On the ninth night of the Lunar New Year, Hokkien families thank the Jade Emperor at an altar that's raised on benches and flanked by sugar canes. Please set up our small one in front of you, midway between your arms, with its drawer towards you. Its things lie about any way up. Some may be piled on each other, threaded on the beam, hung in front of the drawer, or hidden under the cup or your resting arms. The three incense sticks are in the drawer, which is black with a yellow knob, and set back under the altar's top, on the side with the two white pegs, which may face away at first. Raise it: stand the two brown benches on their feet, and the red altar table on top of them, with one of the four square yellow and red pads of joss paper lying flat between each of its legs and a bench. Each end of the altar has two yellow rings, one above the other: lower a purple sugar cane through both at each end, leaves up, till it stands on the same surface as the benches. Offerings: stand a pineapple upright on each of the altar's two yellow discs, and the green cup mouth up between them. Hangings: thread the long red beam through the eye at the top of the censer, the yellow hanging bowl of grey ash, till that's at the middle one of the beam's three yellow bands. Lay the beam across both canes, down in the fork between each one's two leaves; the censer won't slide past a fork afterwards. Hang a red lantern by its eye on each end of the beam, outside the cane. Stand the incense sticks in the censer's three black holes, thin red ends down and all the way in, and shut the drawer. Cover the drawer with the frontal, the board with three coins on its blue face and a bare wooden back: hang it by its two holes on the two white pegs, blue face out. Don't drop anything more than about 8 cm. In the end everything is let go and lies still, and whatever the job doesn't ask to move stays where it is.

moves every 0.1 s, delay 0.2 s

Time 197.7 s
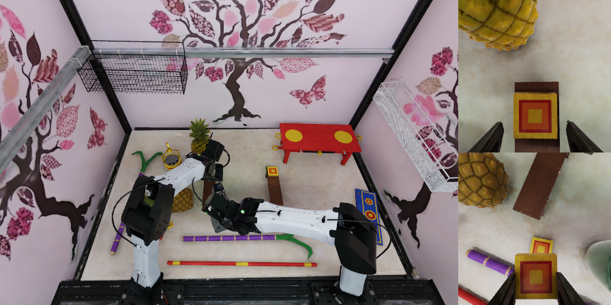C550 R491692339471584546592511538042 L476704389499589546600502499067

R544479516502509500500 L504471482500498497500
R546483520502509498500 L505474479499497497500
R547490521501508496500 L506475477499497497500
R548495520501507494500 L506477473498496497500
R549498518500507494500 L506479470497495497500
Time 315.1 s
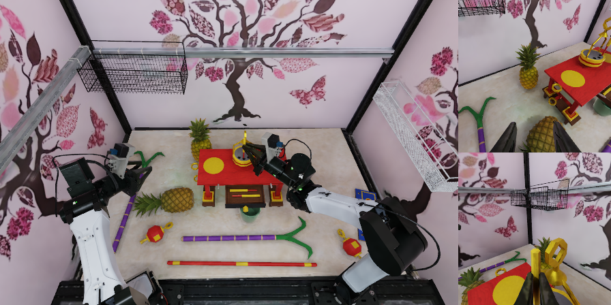C550 R509642379422484560561501580008 L433645359551535579584498447039

R502498503502502502500
R502499503502502502500
R502499503502502502500
R502499503502502502500
R502500504502502502500
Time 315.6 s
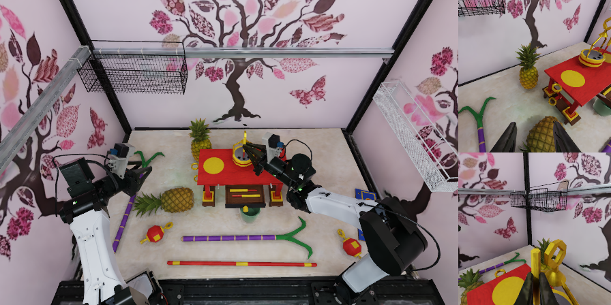C550 R509642379422483560561501579008 L433645359551535579584498447039

R502500504
R502500503
R502499502
R502499502
R502499503
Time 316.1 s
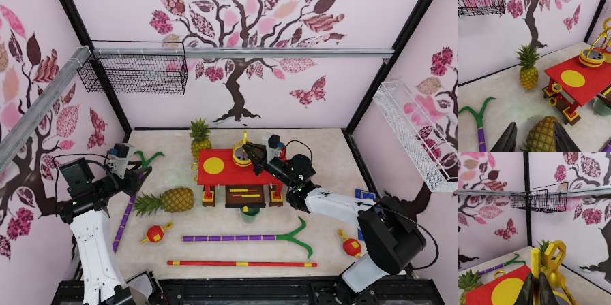C550 R509642379422482560561500579008 L433645359551535579584498447039

R502500503
R501500502
R501501502
R501501502
R501501502
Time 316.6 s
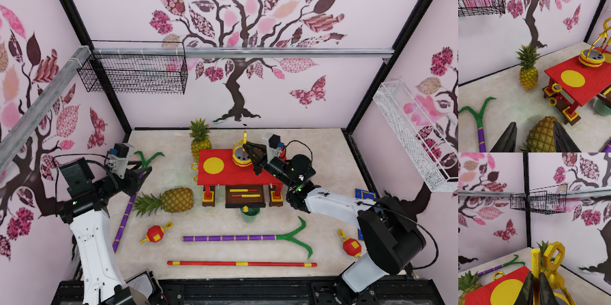C550 R509641379423481560562500579008 L433645359551535579584498446039

R501501502
R501501502
R501505502
R501507502499501500500
R501507502
R501507502
R501506502
R501506502
R500503501
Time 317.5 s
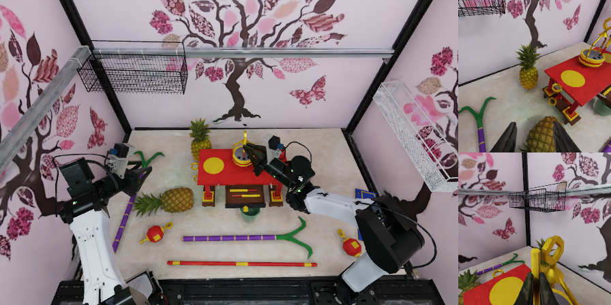C550 R510644379423482561562501579008 L433645359551535579584498446039

hold
hold
hold
hold
hold
hold
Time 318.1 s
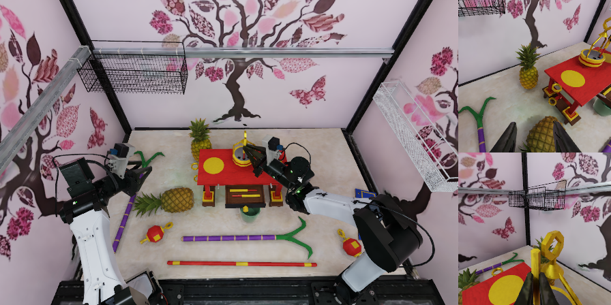C550 R510644379423481561562501578008 L433645359551535579584498446039

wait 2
R500502500500501500500
R500503500
R500504500
R500505500
R499505499
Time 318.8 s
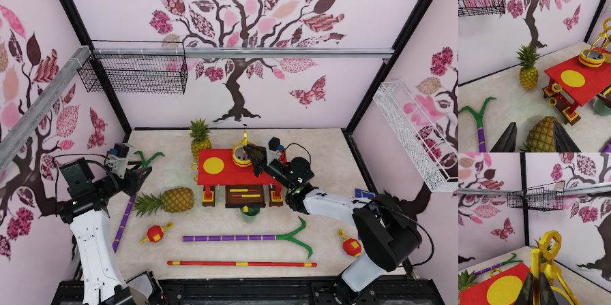C550 R510645380424481562563501578008 L433645359551535579584498446039

R499504499
R499503499
R499505499500500499500
R499505499
R499504499
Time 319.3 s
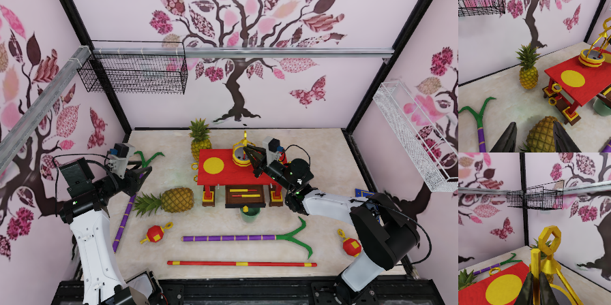C550 R510646380424480562563501577008 L433645359551535579584498446039

R499504499
R499504499
R499504500
R498503500
R498503500
R499502499
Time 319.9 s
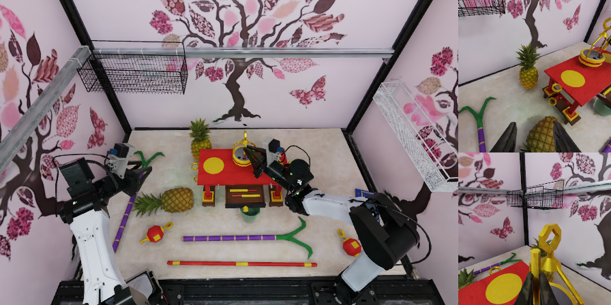C550 R510647380424481562563501577008 L433645359551535579584498446039

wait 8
R499502500
R499504500
R499506500
R499507500
R499507500
R499507500
R500505500
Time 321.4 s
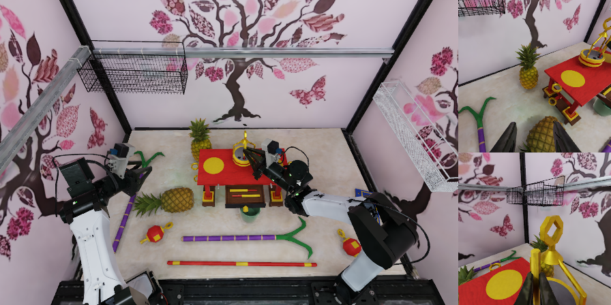C550 R510649380424483563563501577008 L433645359551535579584498446039

R499504500
hold
hold
R500498500
hold
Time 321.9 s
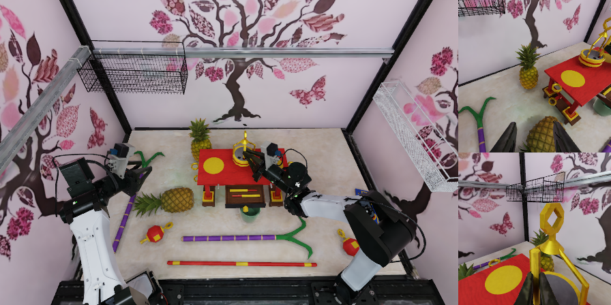C550 R510651380424483563563501577008 L433645359551535579584498446039

hold
hold
hold
hold
hold
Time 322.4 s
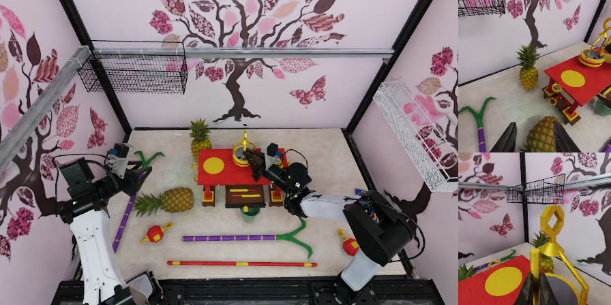C550 R510651380424482562563501577008 L433645359551535579584498446039

hold
hold
hold
hold
R500500500499500500521
R500500500499500500521
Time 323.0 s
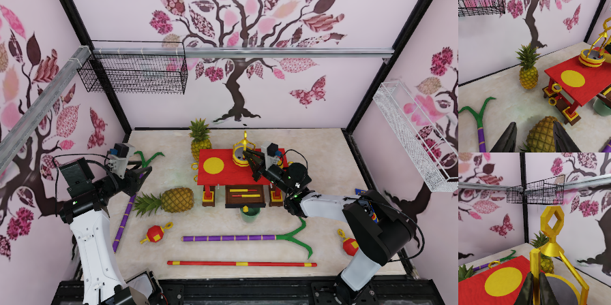C550 R510651380424481562563500577008 L433645359551535579584498446039

R500500500499500500512
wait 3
L503501500499501500500
R501500500 L506501500498502501500
R503501498 L514503501495505501500
R505501496 L521504501492508502500
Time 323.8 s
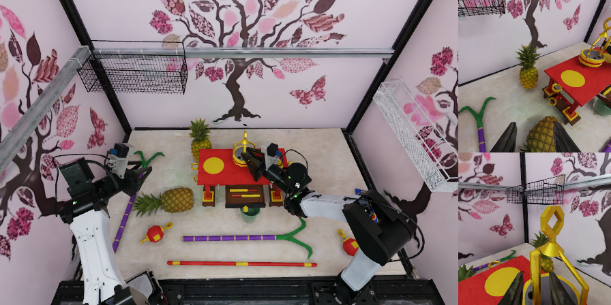C550 R510651380424481562563500577028 L433645359551535578584498446039

R508501494 L530507501488511504500
R511497491 L535511500485512505500
R515492487 L540514498483514508500
R519489485503499501500 L540517496482514509500
R524488483503499501500 L538518494483515512495
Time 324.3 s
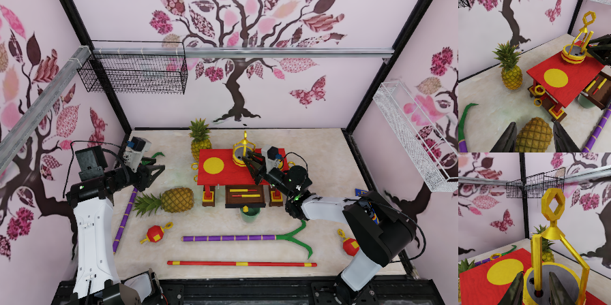C550 R512655377424485563564502577028 L447645360563545563573494432039

R527489481503499501500 L537519492483515513495
R533486483502498497500 L536519491485515515491
R538483487502498493500 L535518491486515516494
R528486492501498493500 L521515491490509512500
R527494493499497489500 L518514492491508513500
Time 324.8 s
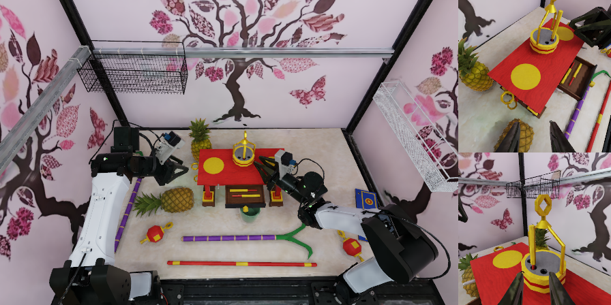C550 R524651372425485564565499576028 L466649360568563537554491416030

R528506495496497484500 L519515491492509514500
R529507496496497484500 L520512494493509513500
R533502495496498485500 L523514493493510514495
R532500493496497485500 L522515492493510515495
R529499493496498486500 L520512494495509514495
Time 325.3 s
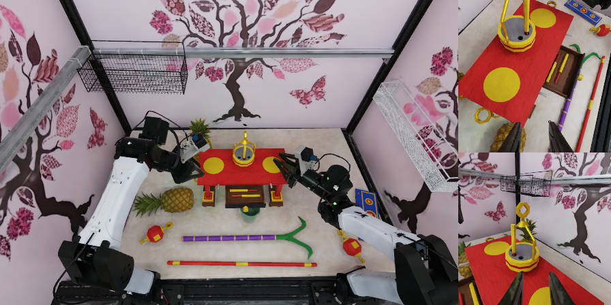C550 R538648371425496566566491575028 L477652358563574523542491410028

R532496491495498488500 L521513492496509515494
R533497488493498489500 L520514492496509516495
R535497488493499490500 L520513493497509516500
R535496485492501492500 L521515493498509516500
R534496482491501494500 L520517493498508517500
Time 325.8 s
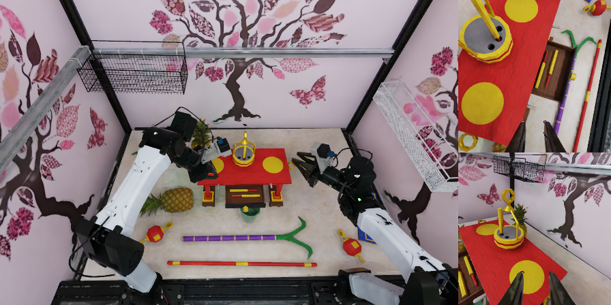C550 R553647370428509568567485573028 L488654356555582512530494405020

R536496481490502495500 L520516493499508518500
R537494480490504497500 L521517493500508519500
R536494479489505498500 L520519493501507519500
R534495478489505500500 L518519492501506520500
R532495478489506501500 L519522493503505521500
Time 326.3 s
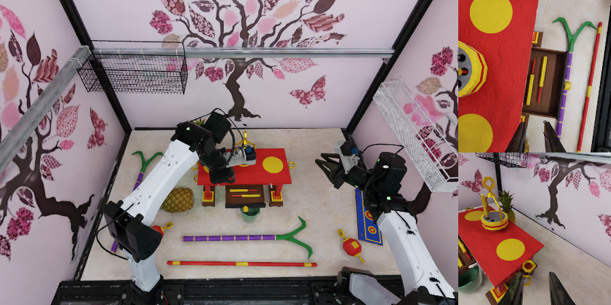C550 R570644367436521574573487567028 L502657354542590506515500401020

R528496478490506502500 L517523494503504520500
R519497481492504503500 L510522495502502518500
R513496483494502503500 L504521498502500515500
R508495486495501503500 L501519500502499512500
R507494488497501502500 L500518501502498510500
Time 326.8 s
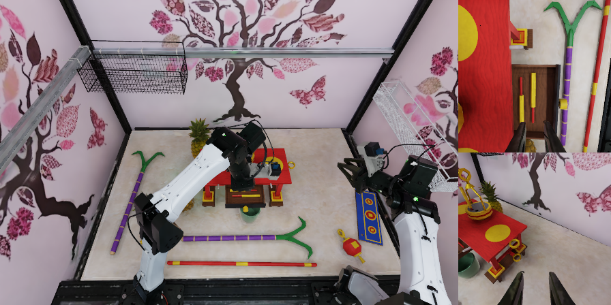C550 R586644361447531579582495556028 L514664351525597507501507400020

R504493491498500502500 L501518502502498509500
R503496493498499502500 L501518502501498507500
R501496496499499502500 L499519504501498505500
R501497497499499502500 L498519504500498505500
R501497498499499502500 L497518504500498504500
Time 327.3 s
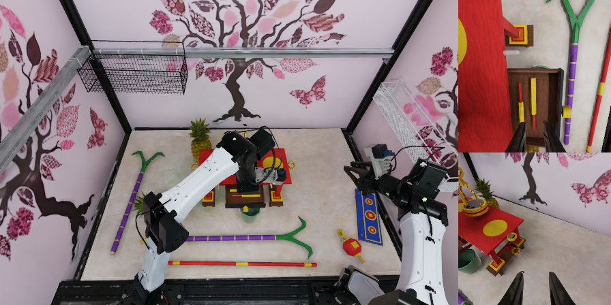C550 R590645360450534580585499553028 L516668351519598510501510401020

R501497498 L498513503501498503500
R500496498 L496513501500498503500
R499494498 L495510500499498503500
R498493498 L495506500
R498493498 L494504500
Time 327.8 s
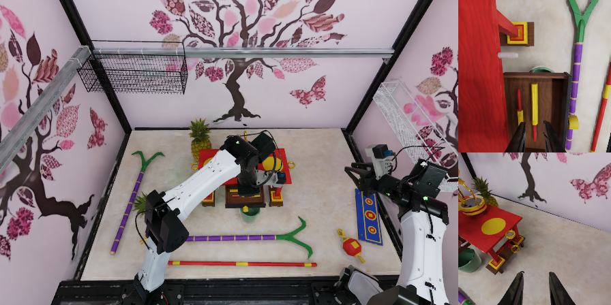C550 R591646360451535580585500552028 L517673352518598510501510400020

R498493497 L494504499
R498493497 L495504498
R498493497 L495504498
R498493498 L494504498
R498493498 L494504498499498503500
R498493498 L494504498
R498494498 L494504498
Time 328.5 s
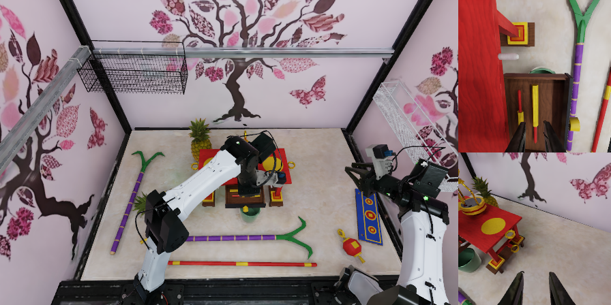C550 R591646360451535580585500552028 L517673352518598510501510401020

R498494498 L494504498
R497494498 L494504498
R497494498 L494504498
R498495499 L495503499
R498496499 L495502499
R498496499 L496502499
R498496499 L496502499
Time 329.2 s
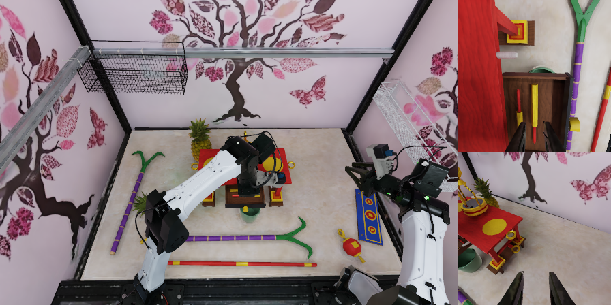C550 R591645359450534580585501553028 L516673352518598510501510400020

R498496499 L496502499
R499497499 L495502499
R499498499 L495502499
L496502498
L496502498
L496501498
L496501499
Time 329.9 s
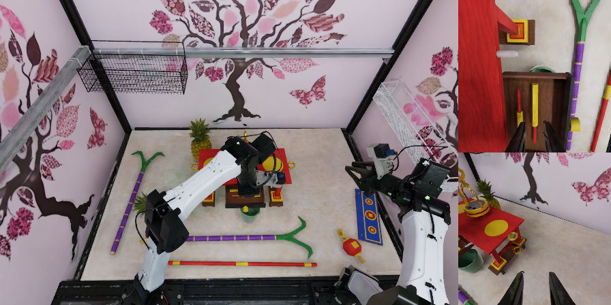C550 R590644359449534579584501554028 L516673352517598510502510400020

L497501499
L497501499
L497501498
L497501499
L497501499
L497501499
L497501499
L497503499
L498506499
L499509500
L501509502
L503508504
L504507504
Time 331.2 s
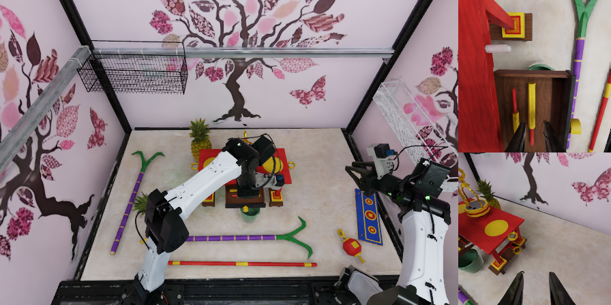C550 R590644359449534579584501554028 L515677351514599508502508400020

L504504504502500498500
L504503504502500498500
L504503504502500497500
L503503503
L503503503
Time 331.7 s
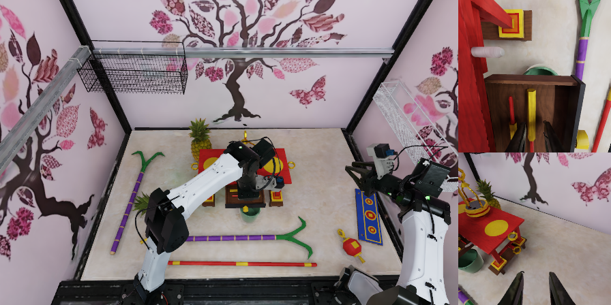C550 R590644359449534579584501554028 L516680352514599508502508400020

L504500503502500497500
L504499503502500498500
L503498502
L503498502
L503498503
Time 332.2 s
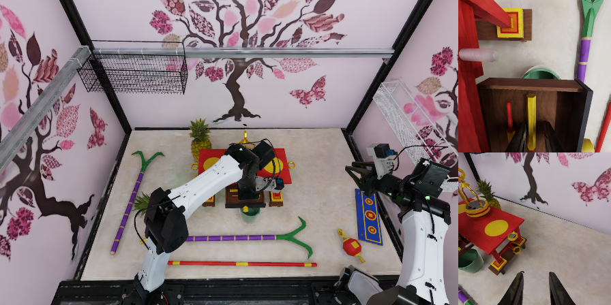C550 R590644359449534579584501554028 L516682352515599508502508400020

L503498503
L503498503
L503498503
L502499502
L502499502
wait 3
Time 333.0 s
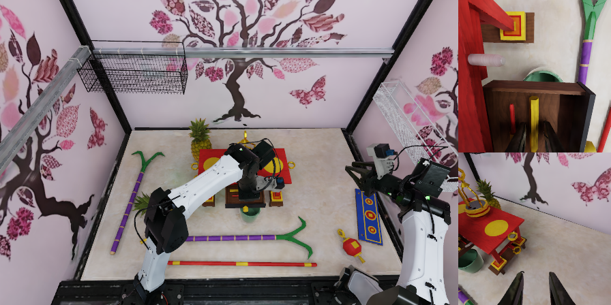C550 R590644359449534579584501554028 L517682353516598509502509400020

L500499500500500499495
L500499500500500499495
L500499500500500500494
L500499499500500500494
L500499499500500500495
L499499499500500500495
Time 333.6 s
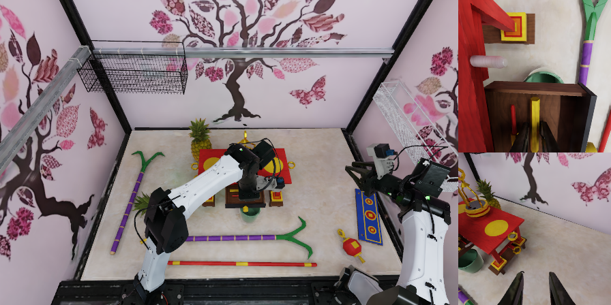C550 R590644359449534579584501554028 L517682353516598509502509400012

L499499499500500500495
L499499499500500500495
L499499499500500500495
L499499499500500500495
L499499499500500500507
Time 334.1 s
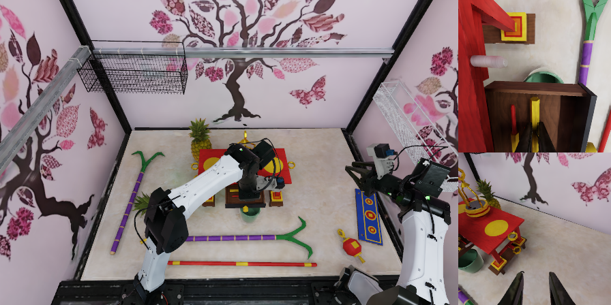C550 R590644359449534579584501554028 L517682353516598509502509400008

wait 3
L499496499
L499492499
L499482499
L499472499
L501464501501499497500
L499467501500498496500
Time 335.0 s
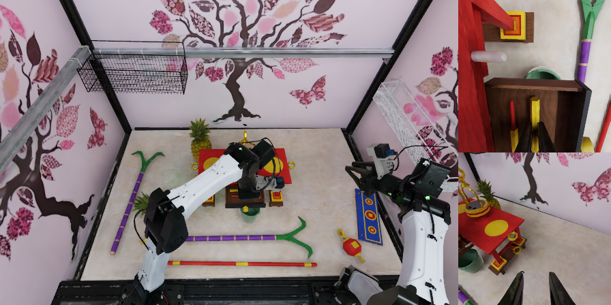C550 R590644359449534579584501554028 L517677353517598510502510401008

L497473501500495491500
L496474503501493486500
L496471507503490480500
L499464511506489475500
L504463515508489472500
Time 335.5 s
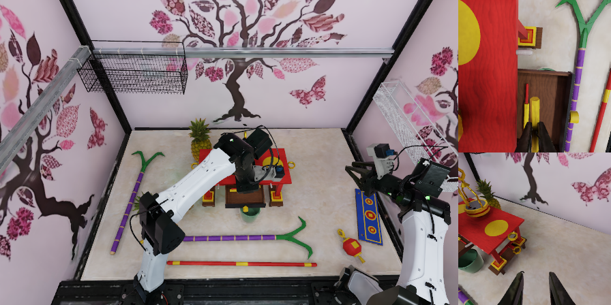C550 R590644359449534579584501554028 L514666353526596515510512401008

L508465518509490472500
L509467520510491472500
L510467521510491471500
L508465522511492470500
L508461523512492470500
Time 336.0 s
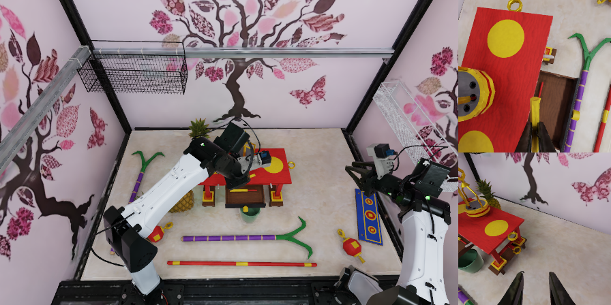C550 R590644359449534579584501554028 L511657356546585527527515405008

L508459524514493469500
L507458523515494469500
L506459524515495469500
L505456524516495469500
L505456526517496469500
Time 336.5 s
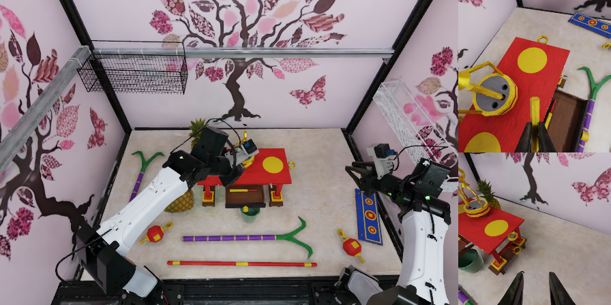C550 R590644359449534579584501554028 L509650362565562543545514412008

L503456525517496469500
L502456526518497469500
L501456526519497468500
L501459526519498468500
L500462525519498468500
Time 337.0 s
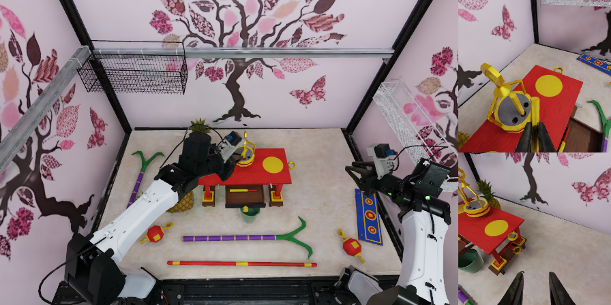C550 R590644359449534579584501554028 L507645369575537555556509418008

L500465523518499470500
L501472523517500471500
L501480518516502475500
L501483513515502478500
L500484507514502484500
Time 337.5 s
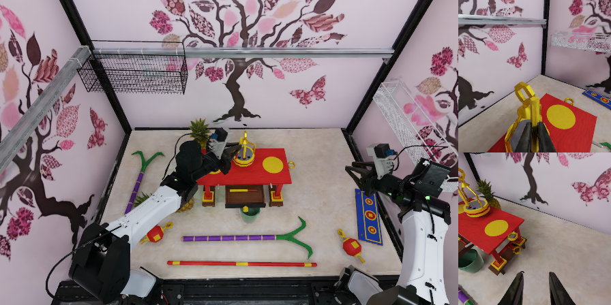C550 R590644359449534579584501554028 L506643379578502562562498422008

L500484502512502489500
L499487501510502493500
L499493501508501495500
L500501503505501497500
L500505503504501498500
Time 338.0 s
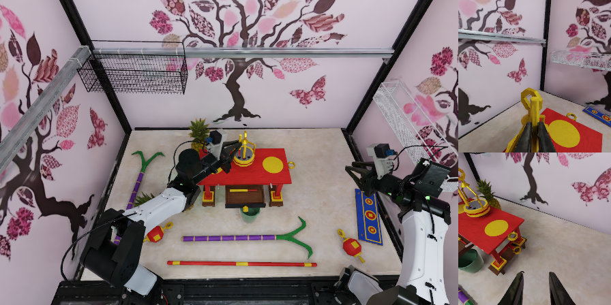C550 R590644359449534579584501554028 L506641380578487561561497421008

L501504503504500499500
L501502502504500499500
L501499502504500499500
L501499502504500499500
L502499503504500499500
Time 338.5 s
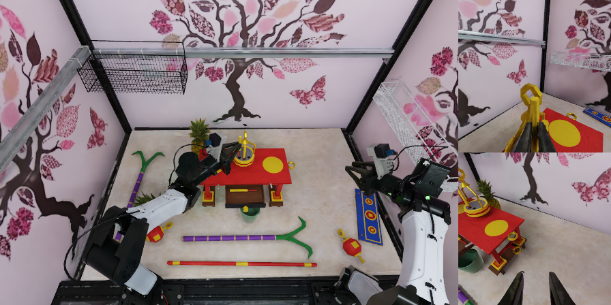C550 R590644359449534579584501554028 L506643380578486561561497421008

L502500503503500499500
L502500503503501500500
L502500503503500500500
L502500503503500500500
L502500503503500500500
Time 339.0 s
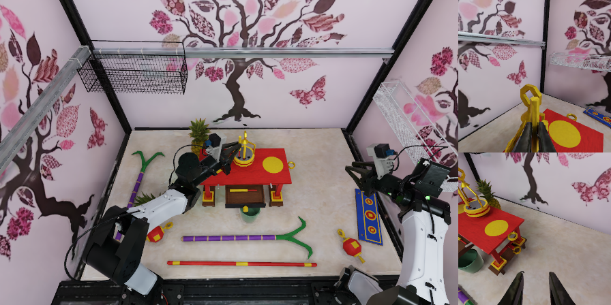C550 R590644359449534579584501554028 L506643380578486561561498421008

L502500503503500500500
L502500503503501500500
L502499502
L501497501
L500495500503500499500
L500495501
L500495501
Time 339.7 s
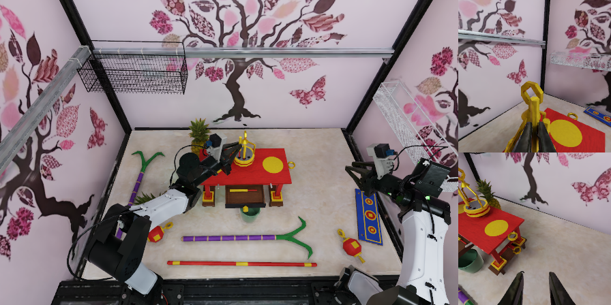C550 R590644359449534579584501554028 L507644380578485561561498421008

L500497500
L501497500
L501497500
L501500500
L500502501
L500505501
L501508501501500501500
L500508501
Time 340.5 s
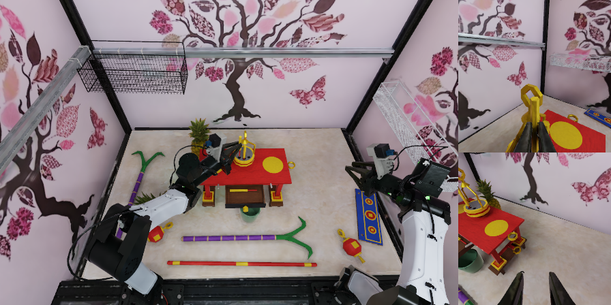C550 R590644359449534579584501554028 L507643380578484560561499421008

L500506500
L500503500
hold
hold
hold
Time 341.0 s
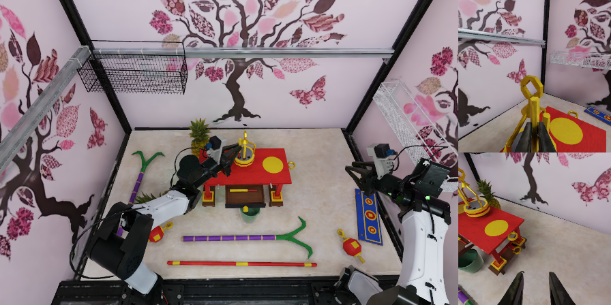C550 R590644359449534579584501554028 L507646380578485560561498421008

hold
hold
hold
hold
hold
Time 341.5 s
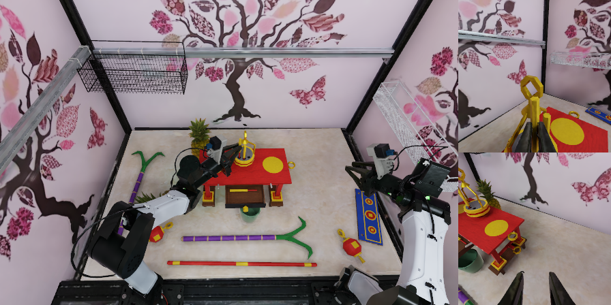C550 R590644359449534579584501554028 L507646381578484560561500421008

hold
L500502501
L500503501
L500503500
L499503500
L499503500
L500503500
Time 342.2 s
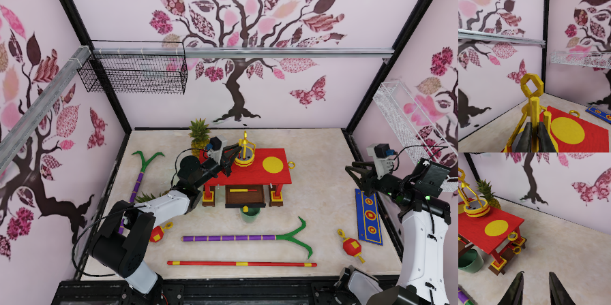C550 R590644359449534579584501554028 L507647381578484560561500421008

L499504500501500500500
L499504500
L499503500
hold
hold
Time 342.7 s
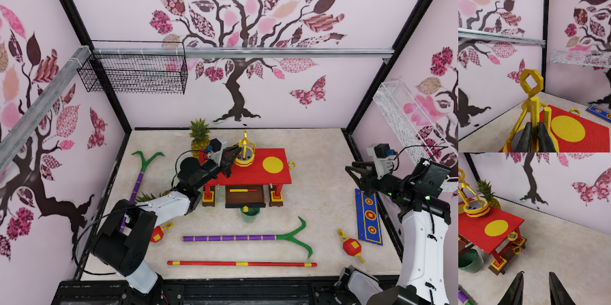C550 R590644359449534579584501554028 L507648381578484560561500421008

hold
hold
L499502501
L499503501
L500506501
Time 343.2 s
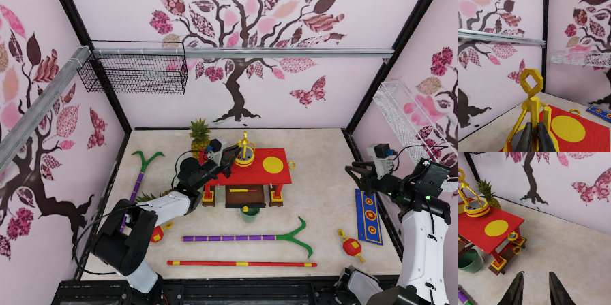C550 R590644359449534579584501554028 L507648381578484560561500421008

L500507500
L500507500
L500506500
L500504500
L500504500
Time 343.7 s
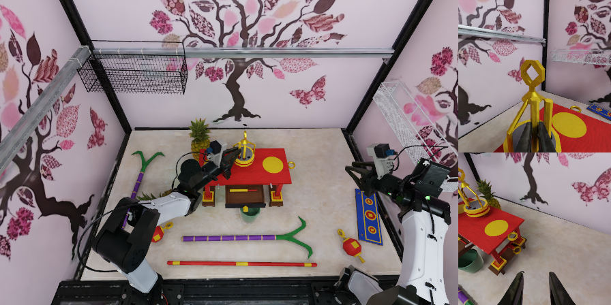C550 R590644359449534579584501554028 L506651381578484560561500421008

hold
hold
hold
hold
hold
